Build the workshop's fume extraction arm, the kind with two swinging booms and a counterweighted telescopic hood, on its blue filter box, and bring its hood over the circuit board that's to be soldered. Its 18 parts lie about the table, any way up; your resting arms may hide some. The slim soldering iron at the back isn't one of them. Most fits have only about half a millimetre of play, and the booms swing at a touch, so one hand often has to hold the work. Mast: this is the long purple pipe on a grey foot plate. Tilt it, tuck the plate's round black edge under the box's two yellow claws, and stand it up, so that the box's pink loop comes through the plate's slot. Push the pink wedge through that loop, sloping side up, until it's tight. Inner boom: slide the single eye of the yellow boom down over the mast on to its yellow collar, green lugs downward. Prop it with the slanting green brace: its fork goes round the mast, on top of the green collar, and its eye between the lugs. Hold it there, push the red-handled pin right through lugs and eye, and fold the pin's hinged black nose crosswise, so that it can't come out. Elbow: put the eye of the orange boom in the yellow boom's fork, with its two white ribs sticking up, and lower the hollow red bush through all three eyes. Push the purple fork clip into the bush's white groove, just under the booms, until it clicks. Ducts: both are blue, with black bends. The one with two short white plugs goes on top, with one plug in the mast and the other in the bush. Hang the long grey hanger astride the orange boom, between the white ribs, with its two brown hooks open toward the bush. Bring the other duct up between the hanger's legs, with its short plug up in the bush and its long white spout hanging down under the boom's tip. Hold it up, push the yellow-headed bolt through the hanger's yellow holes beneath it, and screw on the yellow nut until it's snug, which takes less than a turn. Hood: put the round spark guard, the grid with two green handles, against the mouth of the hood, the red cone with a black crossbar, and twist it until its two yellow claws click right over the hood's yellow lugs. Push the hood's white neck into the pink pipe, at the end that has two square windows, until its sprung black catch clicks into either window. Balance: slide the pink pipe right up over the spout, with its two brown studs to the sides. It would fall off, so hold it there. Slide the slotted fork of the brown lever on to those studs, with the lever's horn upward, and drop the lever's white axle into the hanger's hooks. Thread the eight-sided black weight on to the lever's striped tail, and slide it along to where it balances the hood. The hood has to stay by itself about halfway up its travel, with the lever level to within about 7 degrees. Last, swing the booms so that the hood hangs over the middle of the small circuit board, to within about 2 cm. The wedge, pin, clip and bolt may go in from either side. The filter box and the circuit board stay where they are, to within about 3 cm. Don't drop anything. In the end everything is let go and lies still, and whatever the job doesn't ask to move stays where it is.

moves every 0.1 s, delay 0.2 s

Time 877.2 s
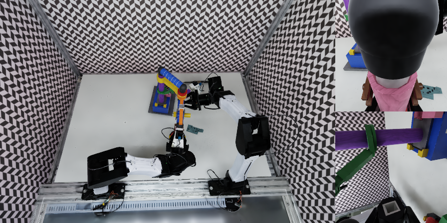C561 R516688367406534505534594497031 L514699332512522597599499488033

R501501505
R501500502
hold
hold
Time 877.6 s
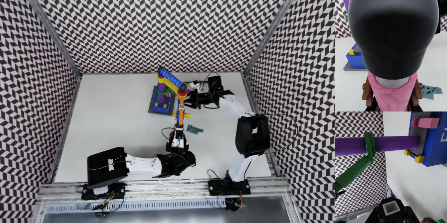C561 R517689369407536507536593499031 L514699332512522597599499488033

hold
R499501499
R498501498
R497502498
R497503497
R497503497
R498504497
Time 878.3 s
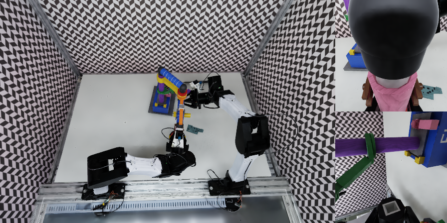C561 R517689370407536508536593499031 L514699332511522597599499489033

R498504496
R497505495
R497505495
R497505494
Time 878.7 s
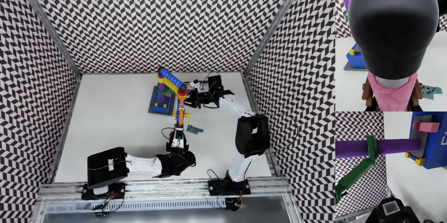C561 R517689370407536509536593500031 L514699332511522597599499489033

R497505494
R498506493
R498504494
R499501496
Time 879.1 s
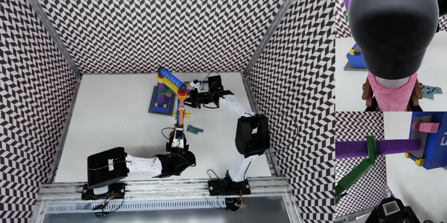C561 R516689370407536509536593499031 L514699332511522597599499489033

R499498498
R499498499
R500498499
R500498499
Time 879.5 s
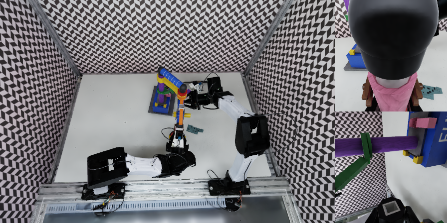C561 R516691369407536508536593498031 L514699332511522597599499489033

R500498499
R500498499
R500498499
R500498499
R500498499
R500498499
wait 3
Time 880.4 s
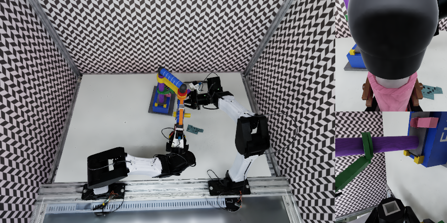C561 R516690369407536508536593498031 L514699332511522597599499489033

hold
hold
hold
R500499500
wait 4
R500499499
R499500498
R499500497
R499501496
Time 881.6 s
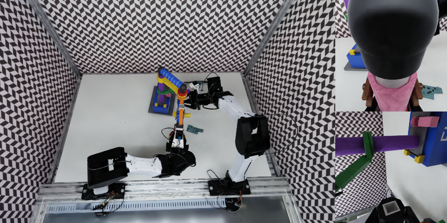C561 R516690369407536508536593498031 L514699332511522597599499489033

R499501496
R499501496
R498500496
R498500496
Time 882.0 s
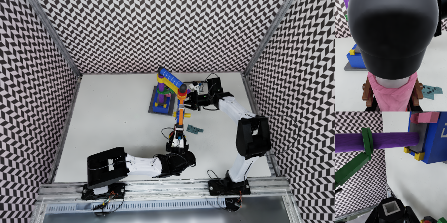C561 R516690368407536508536593498031 L514699332511522597599499489033

R498500496
R498499497
R498499499
hold
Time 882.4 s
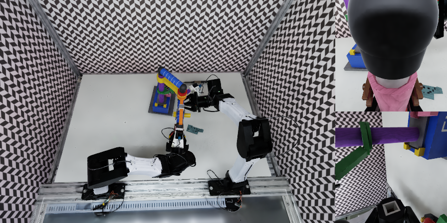C561 R516690365407536507536593497031 L514699332511522597599499489033

R499500502
R499500502
R499500502
R499500502
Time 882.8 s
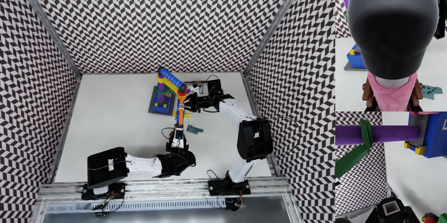C561 R516690365407536507536593497031 L514699332511522597599499489033

hold
hold
hold
hold
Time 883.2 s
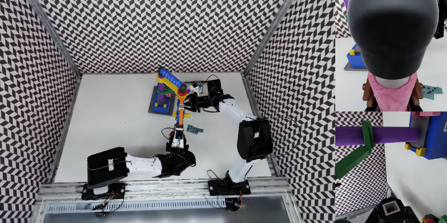C561 R515690365407536508536593498031 L514699332511522597599499489033

hold
R500501496500500500508
R499501493
R499500490
R498499489
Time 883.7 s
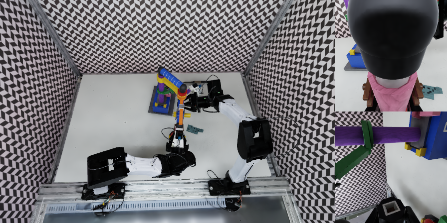C561 R515690365407536508536593498031 L514699332511522597599499489033

R499499493
R500499495
R500499495
R500499495
